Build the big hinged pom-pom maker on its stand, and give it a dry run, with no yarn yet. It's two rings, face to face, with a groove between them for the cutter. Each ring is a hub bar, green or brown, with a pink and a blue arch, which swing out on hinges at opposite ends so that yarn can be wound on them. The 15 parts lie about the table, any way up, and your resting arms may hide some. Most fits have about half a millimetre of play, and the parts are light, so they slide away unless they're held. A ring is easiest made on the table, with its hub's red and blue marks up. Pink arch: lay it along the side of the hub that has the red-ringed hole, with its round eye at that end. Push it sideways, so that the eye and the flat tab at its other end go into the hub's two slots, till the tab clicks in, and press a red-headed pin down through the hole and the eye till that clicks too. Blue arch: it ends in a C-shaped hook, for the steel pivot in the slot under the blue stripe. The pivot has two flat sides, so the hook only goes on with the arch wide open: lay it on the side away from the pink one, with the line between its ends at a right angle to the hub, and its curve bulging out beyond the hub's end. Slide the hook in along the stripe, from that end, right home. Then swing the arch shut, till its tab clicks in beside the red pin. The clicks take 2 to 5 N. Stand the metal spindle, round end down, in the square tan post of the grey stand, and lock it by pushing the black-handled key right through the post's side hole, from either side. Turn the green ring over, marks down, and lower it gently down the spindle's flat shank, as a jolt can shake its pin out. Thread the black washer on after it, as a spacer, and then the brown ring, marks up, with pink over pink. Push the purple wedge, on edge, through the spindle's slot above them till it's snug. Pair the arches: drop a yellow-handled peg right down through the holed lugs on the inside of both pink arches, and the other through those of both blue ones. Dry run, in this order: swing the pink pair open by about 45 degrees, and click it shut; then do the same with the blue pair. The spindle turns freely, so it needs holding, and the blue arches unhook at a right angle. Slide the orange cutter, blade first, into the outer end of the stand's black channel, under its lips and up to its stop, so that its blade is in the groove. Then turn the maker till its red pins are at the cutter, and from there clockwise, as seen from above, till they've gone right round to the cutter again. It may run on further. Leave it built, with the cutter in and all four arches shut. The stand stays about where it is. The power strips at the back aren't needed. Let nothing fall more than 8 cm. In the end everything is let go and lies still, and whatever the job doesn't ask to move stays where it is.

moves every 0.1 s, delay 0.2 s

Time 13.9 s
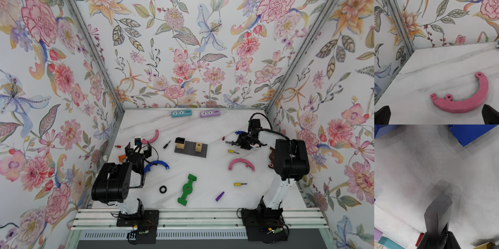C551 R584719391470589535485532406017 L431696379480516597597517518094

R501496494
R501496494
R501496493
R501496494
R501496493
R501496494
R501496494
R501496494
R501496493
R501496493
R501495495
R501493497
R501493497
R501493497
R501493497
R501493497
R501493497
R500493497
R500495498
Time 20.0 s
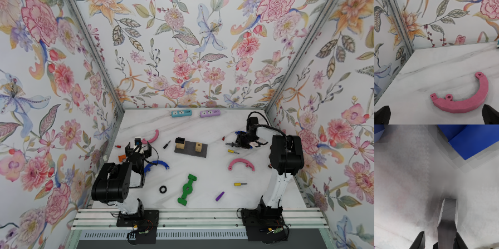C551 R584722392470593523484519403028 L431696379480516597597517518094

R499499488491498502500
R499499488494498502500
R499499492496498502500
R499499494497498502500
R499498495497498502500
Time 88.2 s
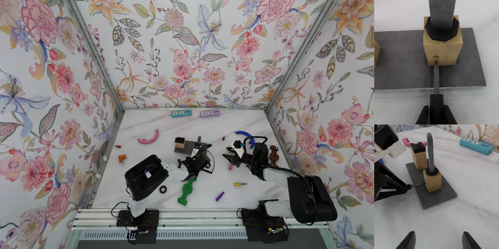C551 R556697364422535553556500583047 L516717366513566574598500482013

L502492508503498497490
L502492508503498497490
L502492508503498497490
L502492508503498497490
L502492507503498497490
L502492507503498497490
L502492507502499498490
L502492506502499498490
L502493506502499498490
L501493505503498498490
L501493505503498498490
L501493505503498498490
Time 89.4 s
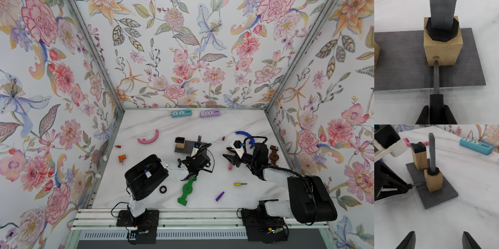C551 R556697364422535553556500583047 L516716366514566574598500482013

L501493505503499498490
L501493505503498498490
L501493505503498498490
L501493505503498498490
L501493505503498498490
L501493505503499498490
L501493505503499498490
L501493505503499498490
L501493505503499498490
L501494500502498498490
L501494491502496498490
L500494487502496499490
L499495488502496499490
L498496489
L498499488
L497501487498500502490
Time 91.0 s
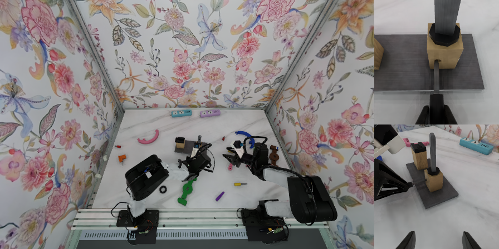C551 R556697364422535553556500583047 L516715367512564576599498486013

L497501487498500503490
L497501487498500503490
L497501487498500503490
L497501487498500503490
L497501488498500503490
L496501488498500503490
L496501488498500503490
L497501487498501503490
L497501487498501503490
L497501487498501503490
L497501487498501503490
L498501487498501503490
L496501488498500503490
L495502490498500503490
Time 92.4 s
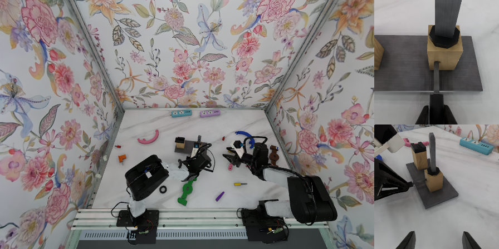C551 R556697364422535553556500583047 L516715367513563577599496487013

L496504490497501503490
L496506490497501503490
L496507490497502503490
L496507490496502503490
L496507490496502503490
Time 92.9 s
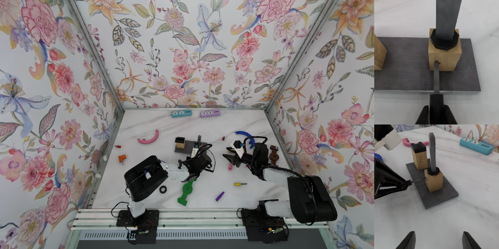C551 R556697364422535553556500583047 L516713366512562578599496488013

L496507490496502503490
L496507490496502503490
L496507490496502503490
L496507490496502503490
L497507491496502503490
L497509491496502503490
L497510493497501503490
L498508494497501502490
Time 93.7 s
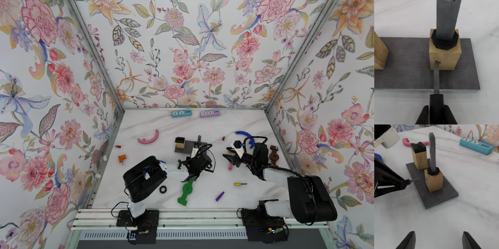C551 R556697364422535553556500583047 L516713366511562577599497488013

L498508495498501502490
L498507495
L498507496
L498507496
L498507496
L498507496
L498507496
L498507496
L498507496
L498507497
L498506498
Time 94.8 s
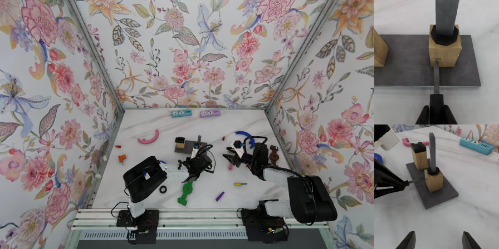C551 R556697364422535553556500583047 L516713365511563577599498487013

L499504498
L499504499
L499504499
L500504499
L500503499
L500503499
L500503499
L500503499
L500503499
L500503499
L501503499
L502503500
L503502500
L504502500
L503502501
L504502501
L503501502
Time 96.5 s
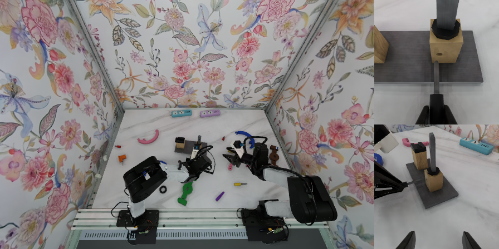C551 R556697364422535553556500583047 L515714364511564576599499487013

L503501502
L503501502
L503501502
L503501502
L503501502
L503501502
L503500502
L503499501
L502499501
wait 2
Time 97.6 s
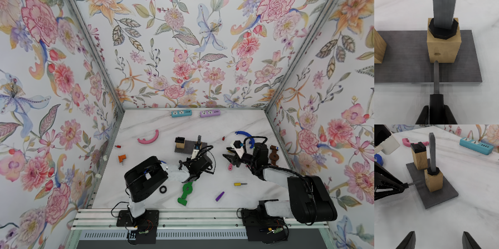C551 R556697364422535553556500583047 L516715364511564576599499487013

hold
L501500502
L501500503
L501500504
L501499504
L501499503
L501499502
hold
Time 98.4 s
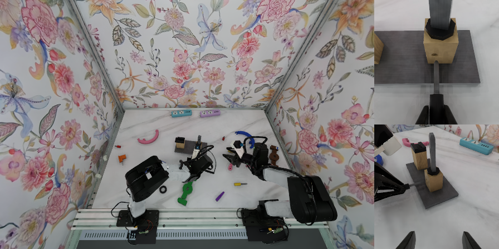C551 R556697364422535553556500583047 L517715364511564576599499487013

hold
hold
hold
hold
hold
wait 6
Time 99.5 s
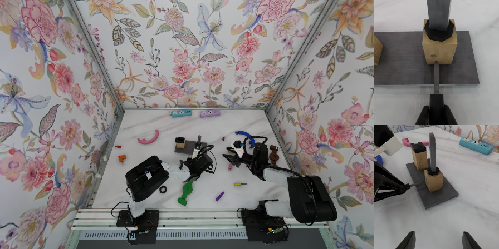C551 R556697364422535553556500583047 L517715365511564576599499486013

hold
hold
hold
hold
L499499501
L498499502
L498499502
L497499502
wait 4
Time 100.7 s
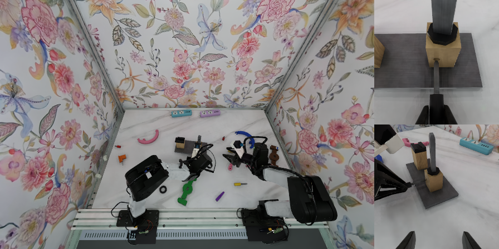C551 R556697364422535553556500583047 L516715366511564576599499487013

L499500498
L499500498
L499500498
L499500498
L499500498
L499500498
L499500498
L498500498
L499500498
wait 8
L500498500
hold
hold
hold
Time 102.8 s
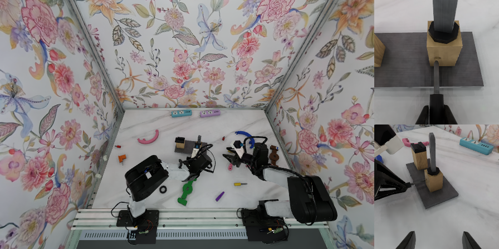C551 R556697364422535553556500583047 L516715366511565576599499486013

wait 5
L500500501
hold
L501500501
L502500501
L502500501
L502500502
L502500502
L502500502
L502500501
L502500501
L502500501
L502500502
L502500502
L502500501
L502500501
L502500501
L502500502
L502500501
L502500501
L502500501
L502500502
L502500502
L502500502
L502500501
L502500501
L502500501
L502500502
L502500502
hold
hold
L500502500
L500503500
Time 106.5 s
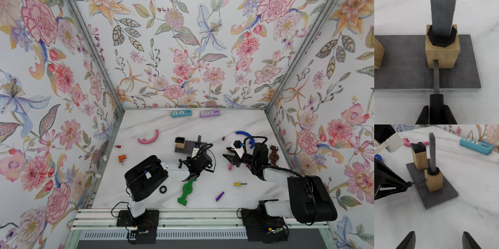C551 R556697364422535553556500583047 L517714366512564576599498486013

L500503500
L500503500
L500503500
L499503500
L499503500
L499503500
L500503499
L500503499
L500503499
L499503500
L499503500
L499502500
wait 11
L500500501
hold
L500500501
L500500501
hold
hold
hold
hold
hold
L500499502
L499499502
hold
L499499502
hold
hold
hold
hold
hold
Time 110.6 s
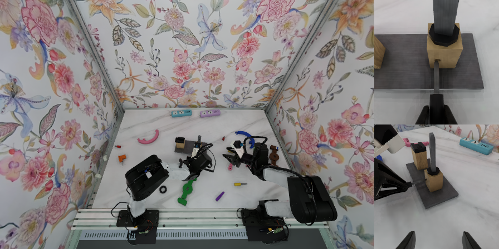C551 R556697364422535553556500583047 L516715366511565576599499487013

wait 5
L500500500
hold
L500500501
L500500502
hold
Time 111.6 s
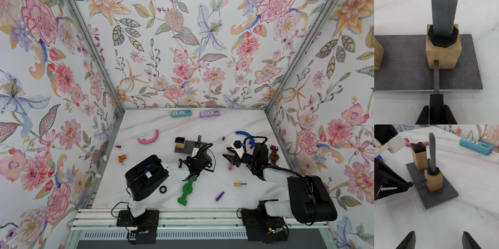C551 R556697364422535553556500583047 L516715367511564576599499486013

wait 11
L500501501499500500490
L501501502
L501501502
hold
hold
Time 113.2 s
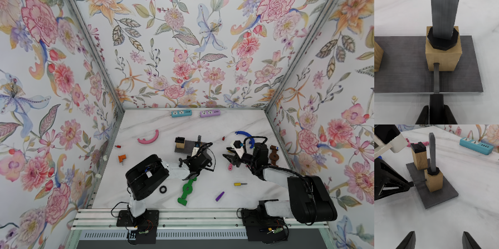C551 R556697364422535553556500583047 L517715368511565575599498486013

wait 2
L500500500
L500500501
L500500502
L500500503
L501500504
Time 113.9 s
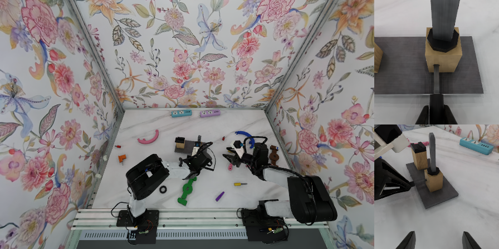C551 R556697364422535553556500583047 L517715368511565575599498486013

L501500504
L501500504
L501500503
hold
hold
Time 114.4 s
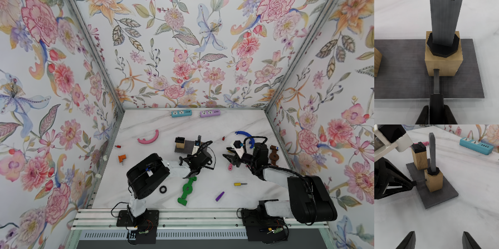C551 R556697364422535553556500583047 L517715369511565575599498486013

hold
hold
L500500500500500500540
L500500500500500500540
L500500500499500500529
hold
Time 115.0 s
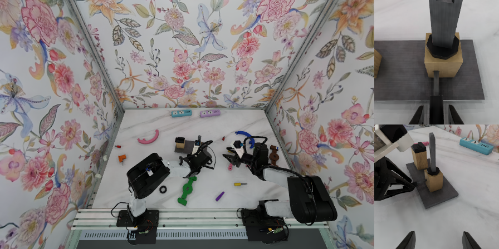C551 R556697364422535553556500583047 L517715370511565575599499486023

L498502499
L497503498
L497504498
L497504498
L497504498
L497504498
L497504498
L497504498
L497503498
L497503498
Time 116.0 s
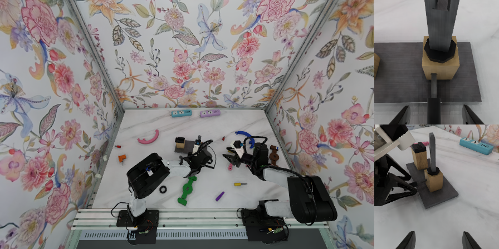C551 R556697364422535553556500583047 L518714370512565575599498486052

L498502499
L498502499
L498502499
L498502499
L498502499
L498502499
L498502499
L499502499
L499502499
L499502499
L498502495
L498503492
L497504487
L497503484
L498499487
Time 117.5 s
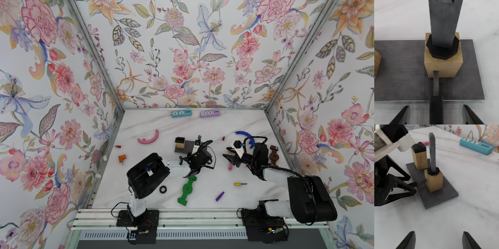C551 R556697364422535553556500583047 L517715370511566574599499486052

L500495487
L501491489503499498500
L499491489503499498500
L500488491504498497500
L500487491504498497500
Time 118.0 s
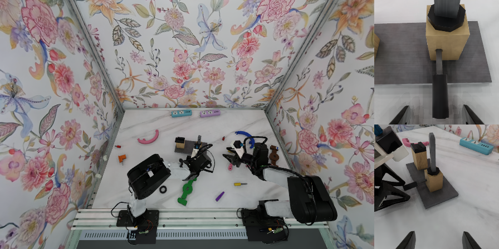C551 R556697364422535553556500583047 L515719366510568572599500486052

L500486491504498497500
L500487492504498497500
L499487495504498498500
L499488497504498498500
L499488498504499498500
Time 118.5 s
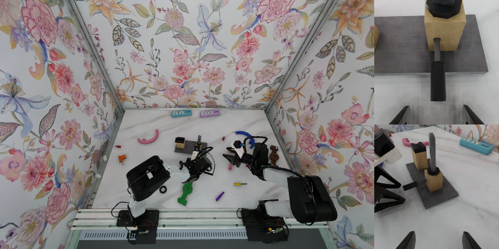C551 R556697364422535553556500583047 L515719362511568572599500486052

L499488498504499498500
L500487498504499498500
L502486499504499497500
L502485499504499497500
L502485499504499497500
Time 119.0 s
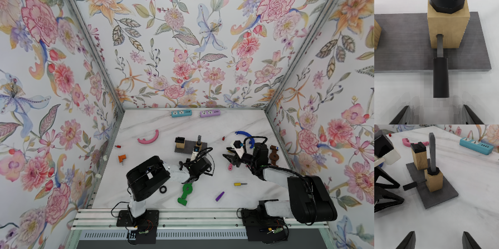C551 R556697364422535553556500583047 L515720362510568572599500486052

L502485499504499497500
L502486499504499497500
L502486499504499498500
L501488500503499498500
L500491500503499499500
L500492500
L500492500
L501492500
L501492499
L501492499
L501492499
L501492499
L501492499
L500493500
